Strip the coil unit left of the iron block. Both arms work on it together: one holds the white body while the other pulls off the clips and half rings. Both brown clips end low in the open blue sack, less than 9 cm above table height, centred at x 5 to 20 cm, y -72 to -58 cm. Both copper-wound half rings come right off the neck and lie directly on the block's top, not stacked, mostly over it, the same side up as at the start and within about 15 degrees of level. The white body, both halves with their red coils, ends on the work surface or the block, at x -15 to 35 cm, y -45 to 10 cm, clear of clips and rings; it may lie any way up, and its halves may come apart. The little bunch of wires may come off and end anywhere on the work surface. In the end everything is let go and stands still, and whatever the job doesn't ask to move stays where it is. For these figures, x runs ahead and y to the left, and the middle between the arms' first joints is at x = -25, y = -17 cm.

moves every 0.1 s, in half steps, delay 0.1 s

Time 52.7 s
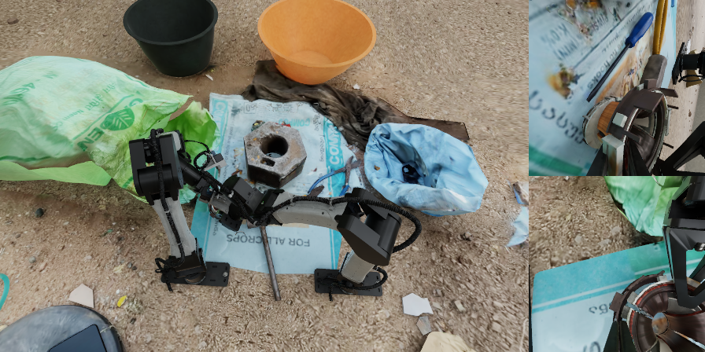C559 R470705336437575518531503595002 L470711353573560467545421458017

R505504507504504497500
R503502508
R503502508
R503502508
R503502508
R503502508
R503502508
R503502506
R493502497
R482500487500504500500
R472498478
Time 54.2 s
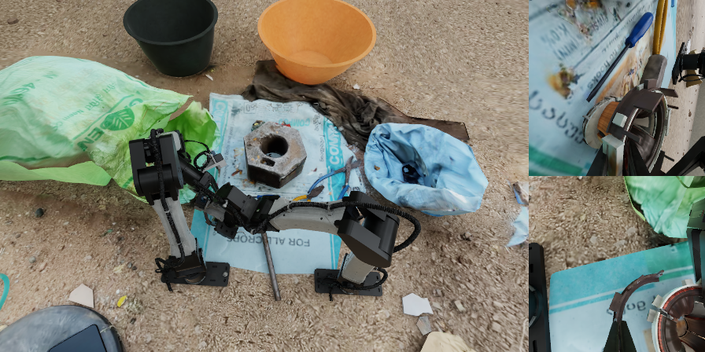C559 R467703329437576517530503595002 L470711353573560467545421458017

R518400497500506502500
R545384501502508502500
R564376507503512504500
R577406527504526499500
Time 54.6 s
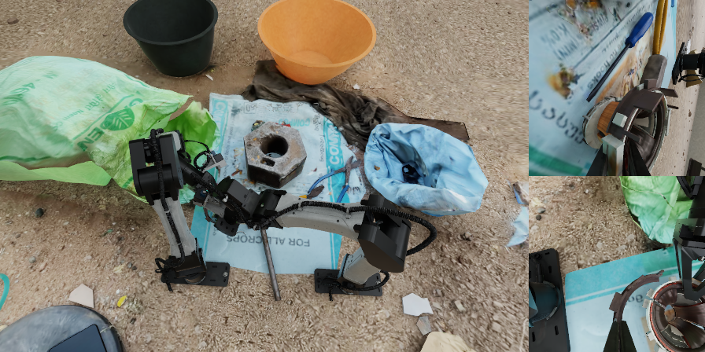C559 R470691328437576518531504595002 L470711353573560467545421458017

R583440544503542495500
R588470560503554491500
R587480566503560491500
R589480570505562493500
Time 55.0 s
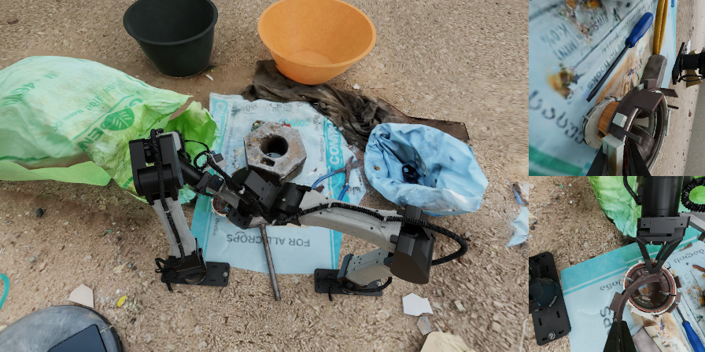C559 R482681333443576531549501587002 L470711353573560467545421458017

R593480569507562495500
R595482569507564495500
R597484567507564493500
R599488566507564493500
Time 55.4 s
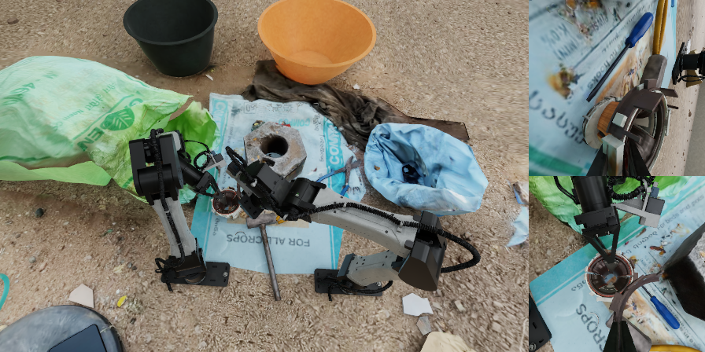C559 R494678342455576548571498570002 L470711353573560467546421458017

R599486566507564493500
R598480564507564493500
R598474564509564495500
R598470562509564495500
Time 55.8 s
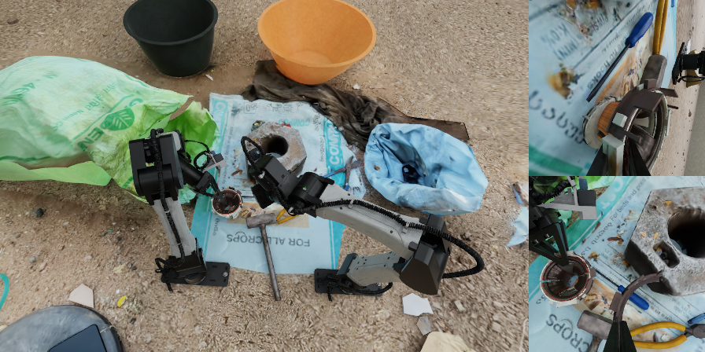C559 R505678350472577557586494551002 L470711353573560467546421458017

R597464565512564496500
R596466563514564496500
R598472558514564496500
R599480554511564494500
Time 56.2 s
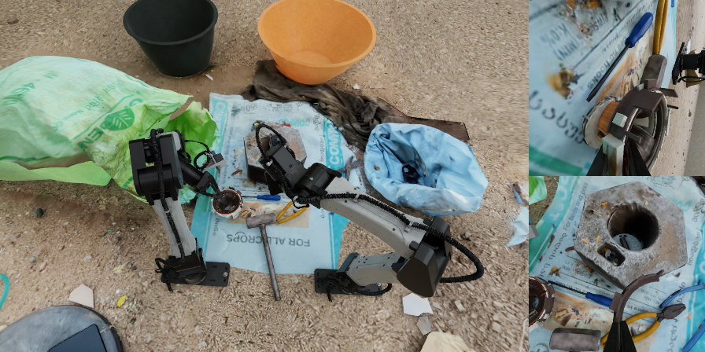C559 R519676358491575565597491524002 L470711353573560467546421458017

R601486554511564492500
R601490554509564491500
R602496550509562491500
R602496546509562491500
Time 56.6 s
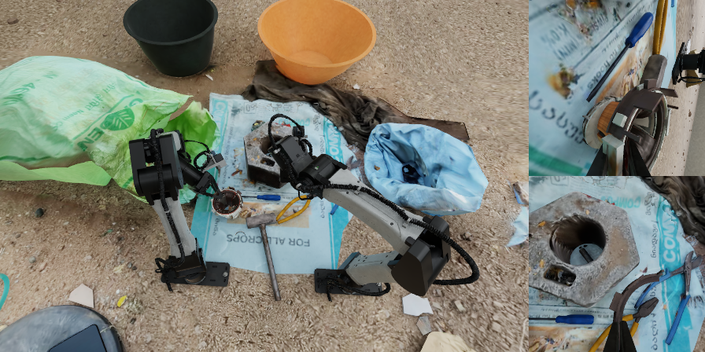C559 R532675365511573567599489495002 L470711353573560467546421458017

R603496543511562490500
R601496544510562488500
R603496543510562488500
R603496541508562489500
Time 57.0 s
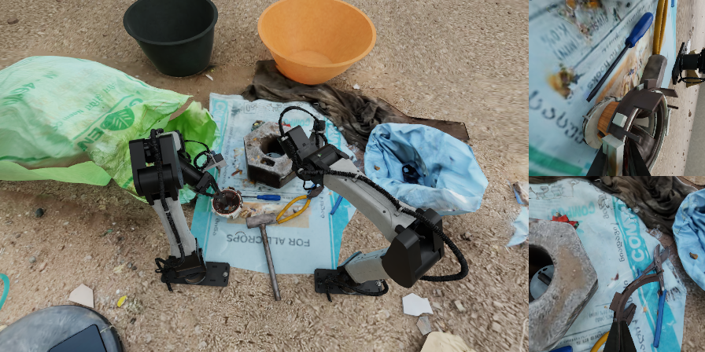C559 R548677372534571562592487464002 L470711353573560467546421458017

R605494539508562489500
R605496537508562487500
R604498533508562487500
R603504529508560485500
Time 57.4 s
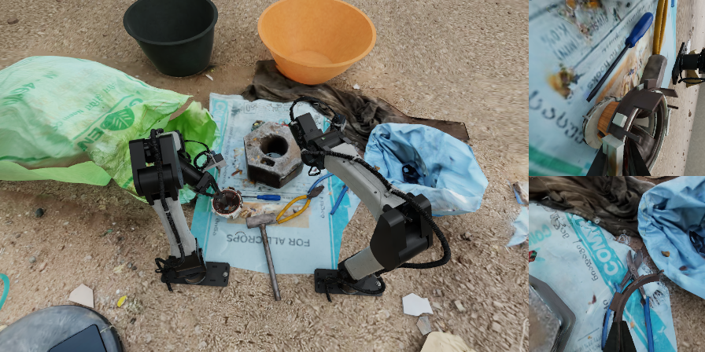C559 R562678379552568552578488438002 L470711353573560467546421458017

R605506527506560485500
R604510523506560485500
R604514521506560485500
R603520515504560485500
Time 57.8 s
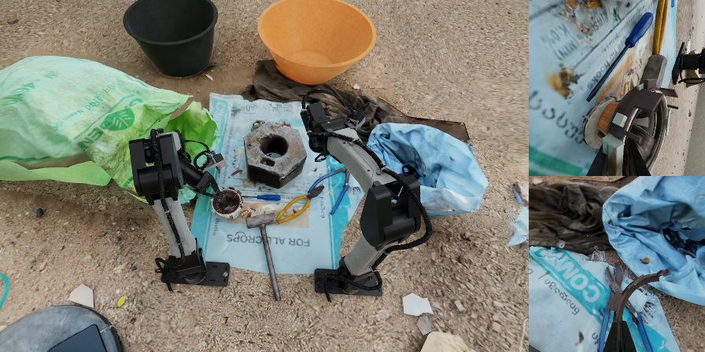C559 R574680383564566539559489420002 L470711353573560467546421458017

R600524509502560484500
R600526507502560484500
R600530503502560484500
R601530499500560484500
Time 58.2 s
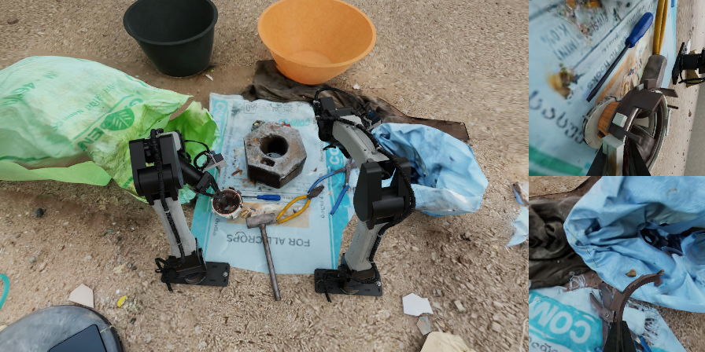C559 R589686388575564518530491405002 L470711353573560467546421458017

R601532497497558482500
R598534494495558482500
R595536486493558483500
R590540479491544483500
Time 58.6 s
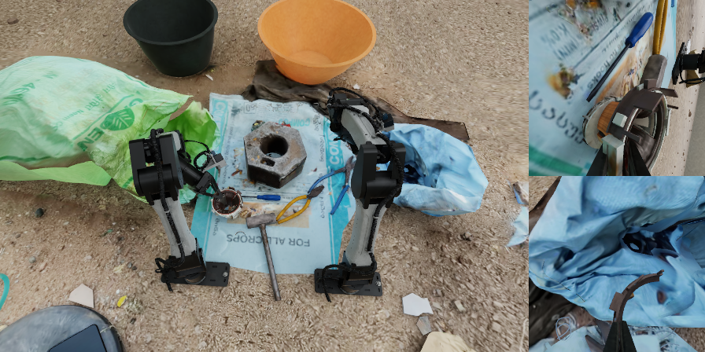C559 R603693391578563498501495400002 L470711353573560467546421458017

R588542469487530484500
R583544461486520486500
R582550466486514486500
R575558473486510486500
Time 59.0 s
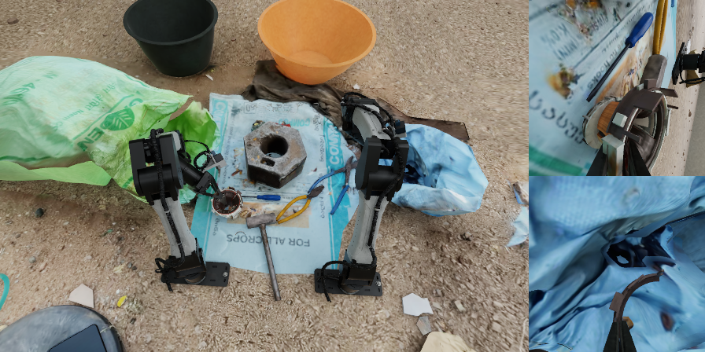C559 R614698388578561486486495401002 L470711353573560467546421458017

R568556480486508486500
R558550485486504488500
R543538488486502488500
R538534486486502488500
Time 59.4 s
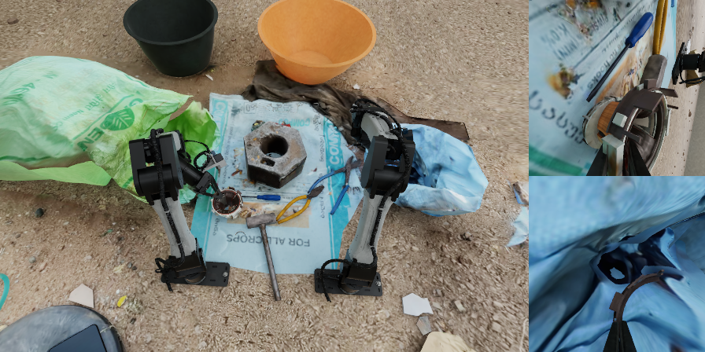C559 R621704386578560483482496402002 L470711353573560467546421458017

R536532487484502488500
R538534482482502490500
R538534480482502490500
R535532479482502490500
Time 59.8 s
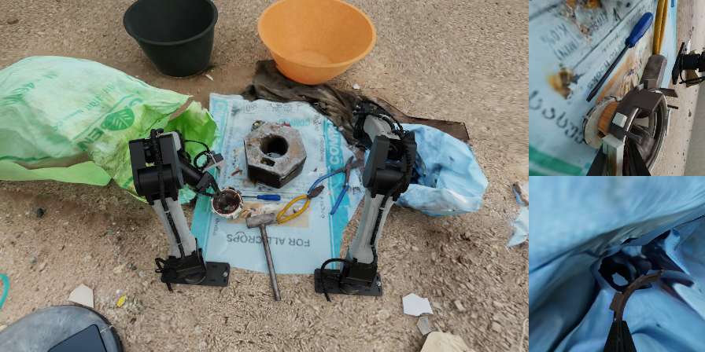C559 R624706386578560483481497402002 L470711353573560467546421458017

R532530481482502490500
R532532481482502490500
R529532479482502490500
R527528478480500491500
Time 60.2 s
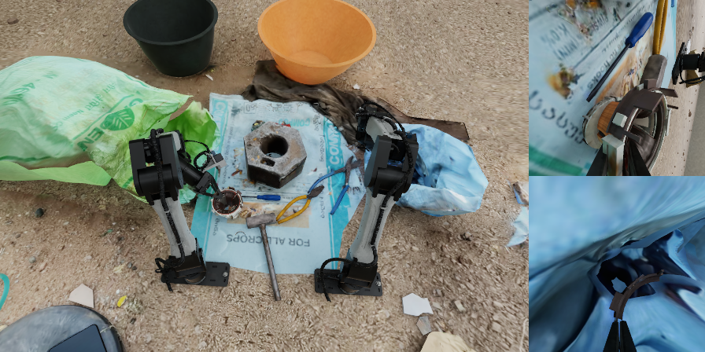C559 R627708386579559482480498402002 L470711353573560467546421458017

R521522479480500491500
R519520481483500492500
R517518481483500492500
R517518481483500492500
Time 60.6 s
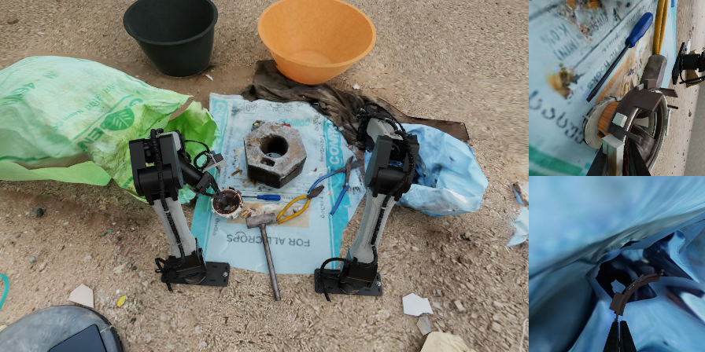C559 R627709386579559482480497402002 L470711353573560467546421458017

R517518479483502492500
R517518479483502492500
R517518479483502492500
R517518479483502492500
R517518479483502492500
R517516479483502492500
R513514482483502494500
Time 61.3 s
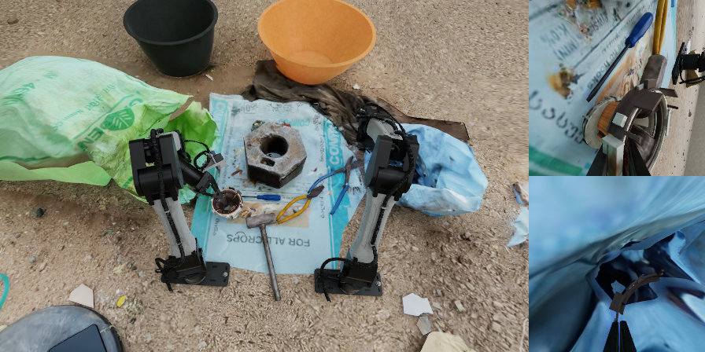C559 R628710385580557481479495402002 L470711353573560467546421458017

R508506487487500496500
R504500489489500496500
R504496489491500497500
R502498490491500497500
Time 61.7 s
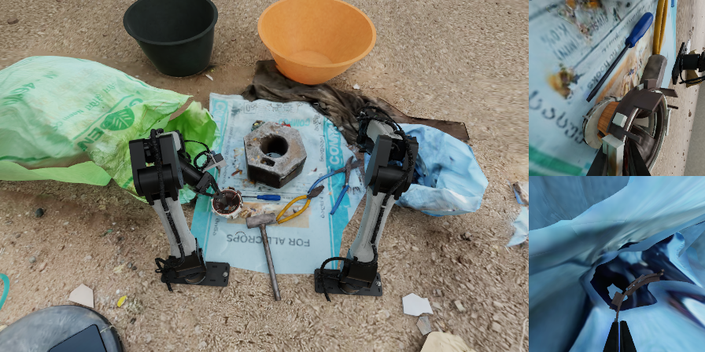C559 R629711385580556479479494402002 L470711353573560467546421458017

R502498490491500497500
R502498490491500497500
R502498490491500497500
R502498490491500497500
R502500490492500499500
R501500490492500499500
R501502492494500499500
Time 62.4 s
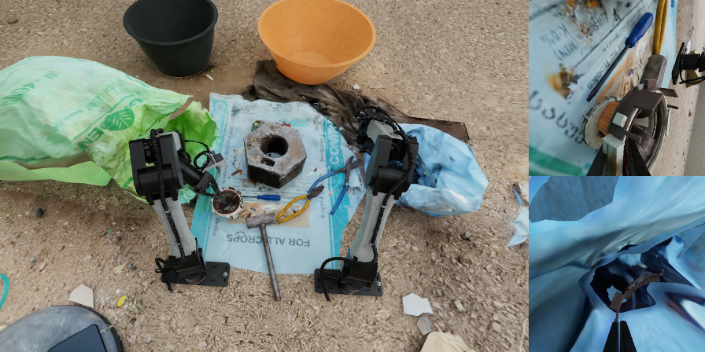C559 R629711384581555479479493402002 L470711353573560467546421458017

R501502494494500499500
R501502494
R501502494
R499502494
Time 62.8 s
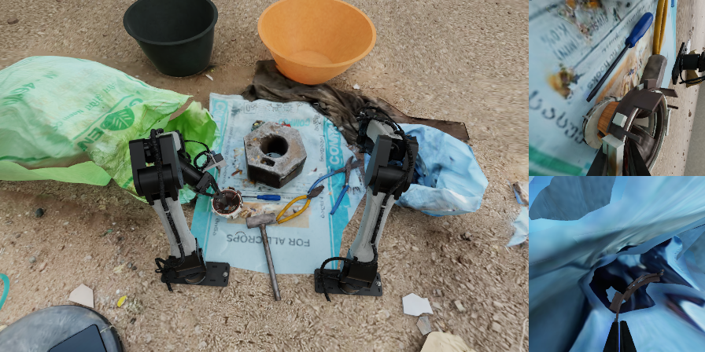C559 R629711384581555479479493403002 L470711353573560467546421458017

R499502494
R499502494494500501523
R499502494496500501523
R499502494496500501515
R499502494
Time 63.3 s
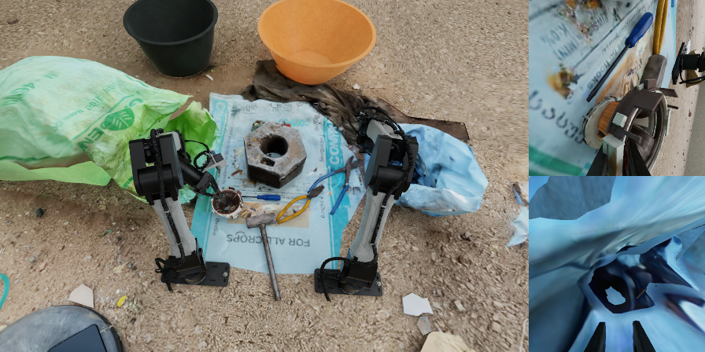C559 R629711384581555478479493403024 L470711353573560467546421458017

R499502494
R499502494
R499502494
R501502494
R466472503496494503500
R431444512497490505500
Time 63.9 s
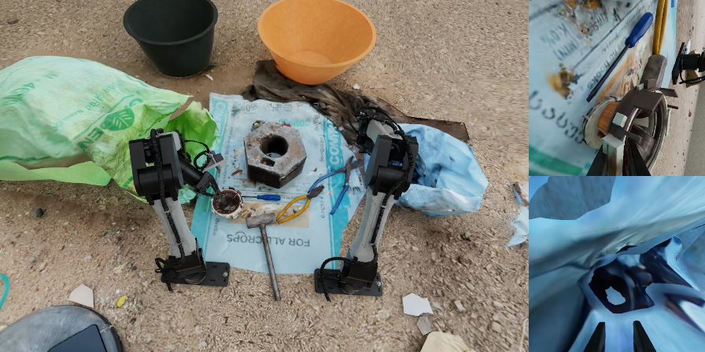C559 R629711384581555478479492403024 L470711353573560467546421458017

R404416518499486506500
R381392532505484505500
R376388520507478507500
R381388501506474511500
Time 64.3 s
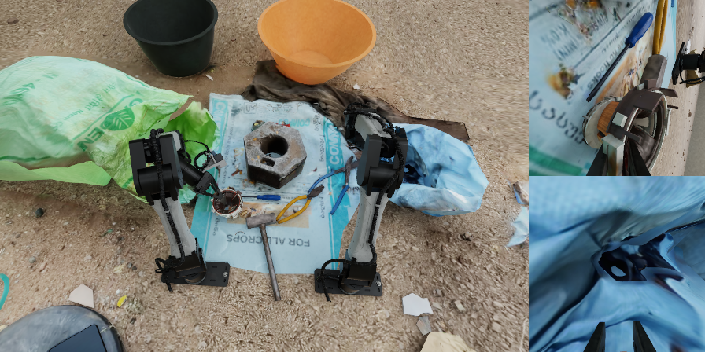C559 R617704388582554483488487402024 L470711353573560467546421458017

R392400484504472512500
R401412476504470514500
R415434472500470514500
R415446472498468514500
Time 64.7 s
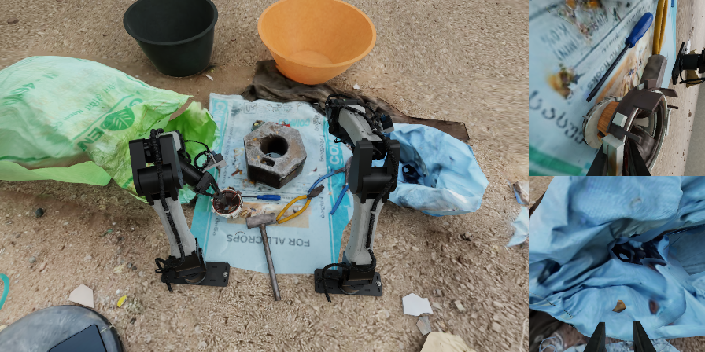C559 R599690388583555498505488401024 L470711353573560467546421458017

R414450476498464514500
R414450480500466514500
R411450483502464516500
R408452481504464516500
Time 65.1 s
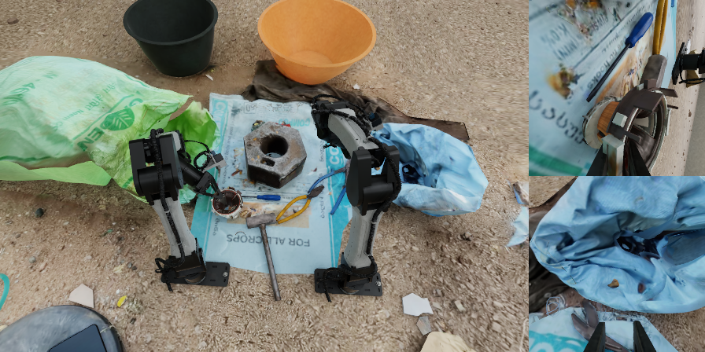C559 R588684385582557510522484404024 L470711353573560467546421458017

R414460478502466516500
R412462477505464518500
R409466475503464518500
R414470476503466518500
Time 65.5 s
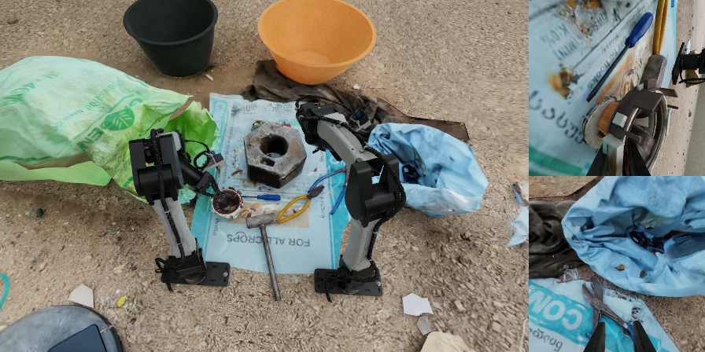C559 R576680381578559522539482410024 L470711353573560467546421458017

R407472475505464518500
R406476469503464518500
R410480469503464520500
R408478469505464519500
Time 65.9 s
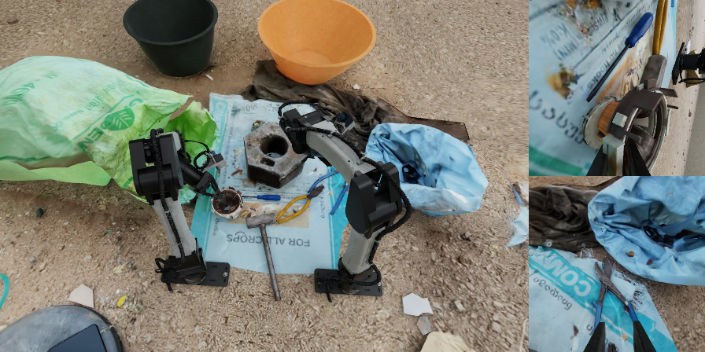C559 R564678377572561533554481418024 L470711353573560467546421458017

R408480467503464520500
R411480471503466520500
R408482469503464522500
R408482465501464522500
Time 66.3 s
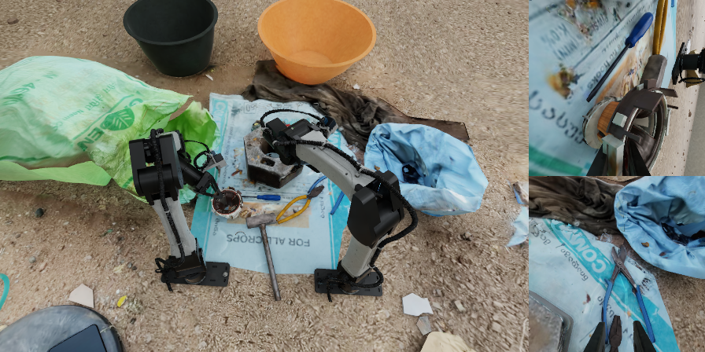C559 R550676372563563545569480431024 L470711353573560467546421458017

R410482465501466522500
R406482465501464522500
R406484463501464522500
R410484465499466522500
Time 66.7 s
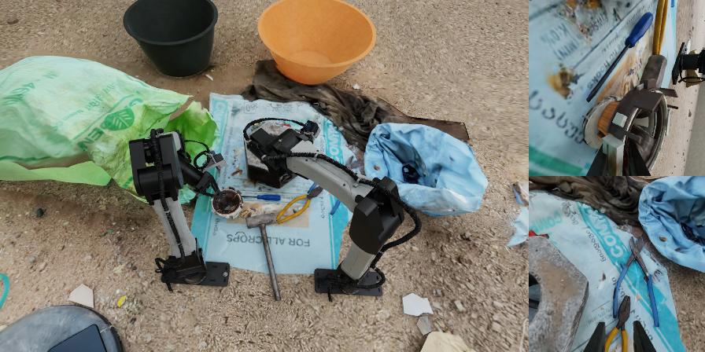C559 R540675368554565553580480443024 L470711353573560467546421458017

R409488461499464522500
R407492457500462524500
R411492459500464524500
R411498457498464525500
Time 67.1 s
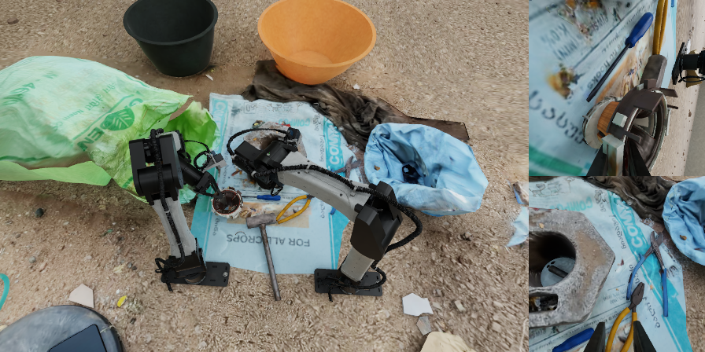C559 R526676361541567561590481461024 L470711353573560467546421458017

R409502457498462525500
R415506456498464525500
R410508453498462525500
R408508451496462527500
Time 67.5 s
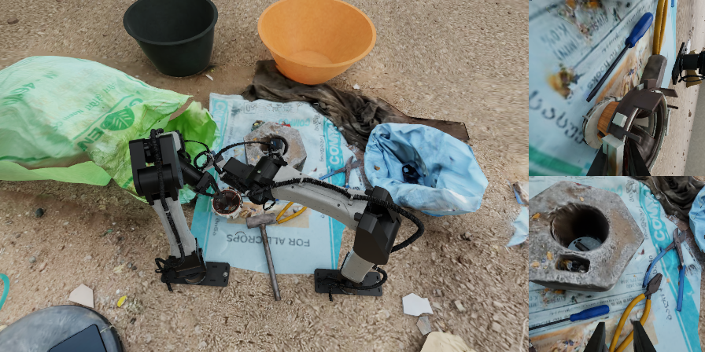C559 R517679356531569565595481475024 L470711353573560467546421458017

R408508453496464527500
R406512453496460527500
R404516456494458529500
R414512462494462527500
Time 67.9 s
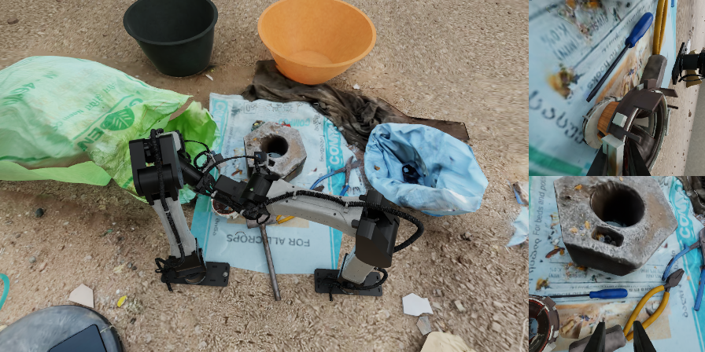C559 R506685349517572568598481495024 L470711353573560467546421458017

R413514472494464529500
R417514484496466529500
R423518485496466529500
R433504488496474527500
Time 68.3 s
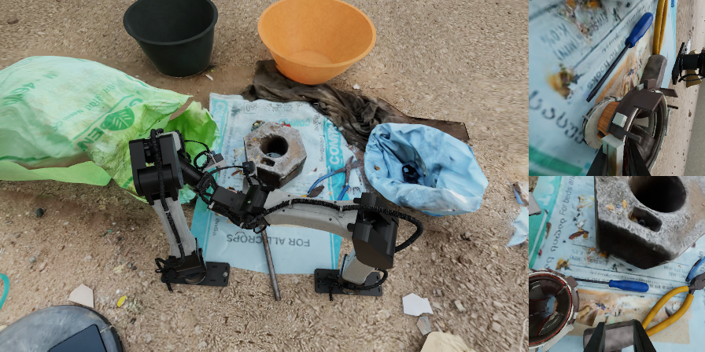C559 R500692346507574567598483508024 L470711353573560467546421458017

R434498492496476527500
R437494495498478527500
R443502494498478525500
R449504495495480523500
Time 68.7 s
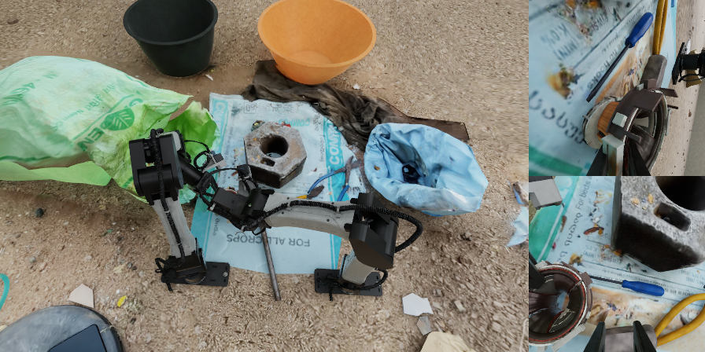C559 R496695346500575567598485516024 L470711353573560467546421458017

R449500495496482525500
R449496497498482525500
R449498497497482523500
R451498499497484523500
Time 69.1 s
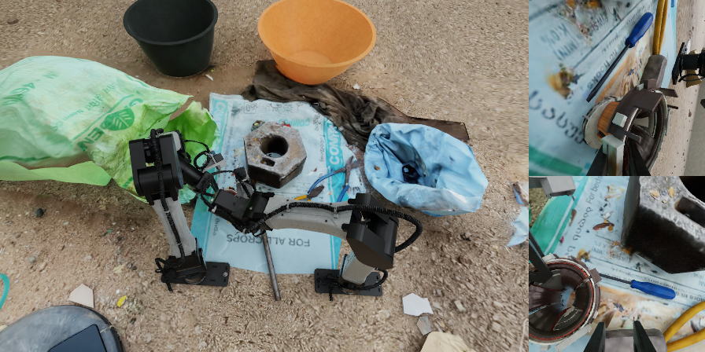C559 R494697346496575566597486521024 L470711353573560467546421458017

R453492499497486523500
R459490498497490523500
R464488499497492521500
R465488499497492521500
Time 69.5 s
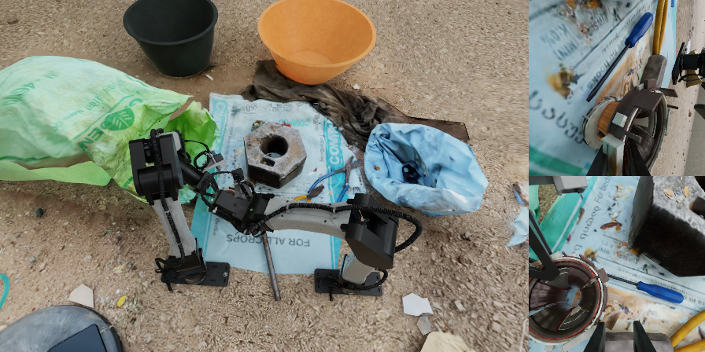C559 R492698346493575566596488525024 L470711353573560467546421458017

R465486499497492519500
R467486499497494519500
R467486499497494519500
R467486497497494519500
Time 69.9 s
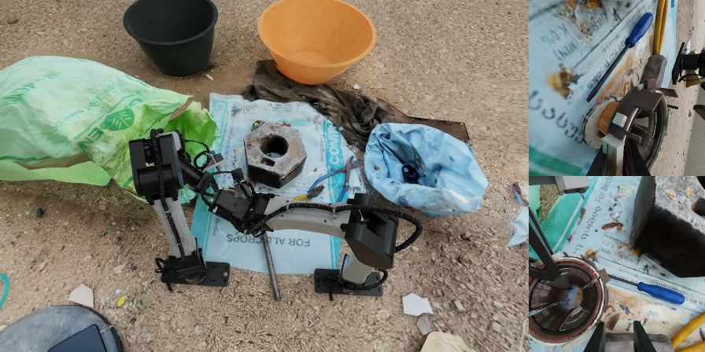C559 R492699346492575565596488525024 L470711353573560467546421458017

R467486497497494519500
R467486499497494519500
R467486499497494519500
R467486499497494519500
R467486497497494519500
R467486499497494519500
R471486498499496518500
R474486500498496516500
R474486500498496516500
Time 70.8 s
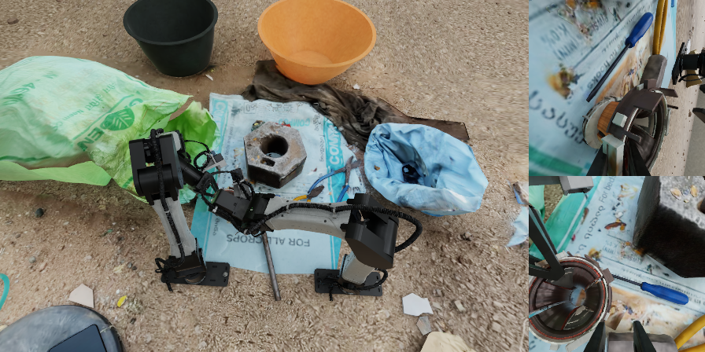C559 R491699346491576565596489526024 L470711353573560467546421458017

R476486500498496516500
R476486500498496514500
R476486500500496514500
R478486499500496514500
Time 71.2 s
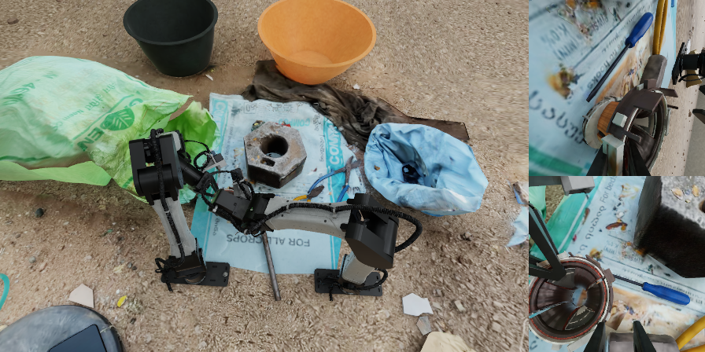C559 R491699346490576565596490526024 L470711353573560467546421458017

R478486499500496514500
R478486499500496514500
R478486499500496514500
R478486499500496514500
R482486499500496512500
R486488498499498510500
R492490499499498506500
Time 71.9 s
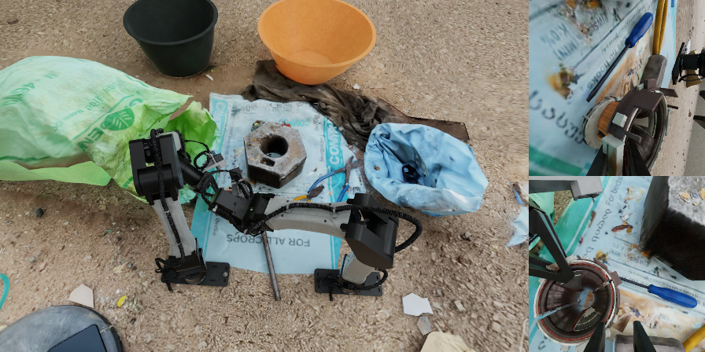C559 R489698346487575564596493527024 L470711353573560467546421458017

R496490499
R496490499
R498490500
R498502510501500506500
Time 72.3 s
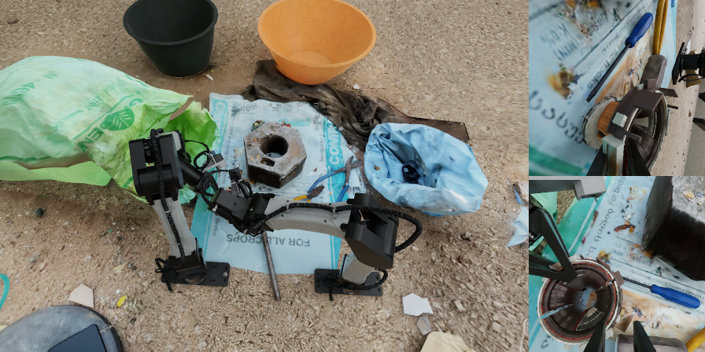C559 R488698346486576564596494528024 L470711353573560467546421458017

R497512519503500506500
R497516521503500506500
R495518519
R490518516
